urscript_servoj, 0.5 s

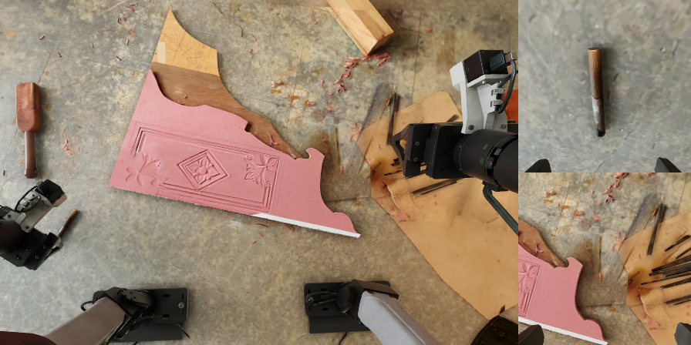R joints -12 76 98 -83 -6 -12, 278 -267 310, 48 2 -88, 3 -100 0, 92. L joints 50 86 56 -60 1 81, 151 419 67, -1 -1 -100, -51 -86 1, 73. Camera 145 14 702, 21 -7 -97, -2 -100 6
servoj([-0.2151, 1.3335, 1.7156, -1.4569, -0.1117, -0.2170]) # right
rq_move(0) # right
servoj([0.8774, 1.5074, 0.9757, -1.0393, 0.0090, 1.4183]) # left
rq_move(52) # left

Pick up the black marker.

servoj([0.9035, 1.5882, 0.8949, -0.8736, 0.0094, 1.4114]) # left
rq_move(114) # left
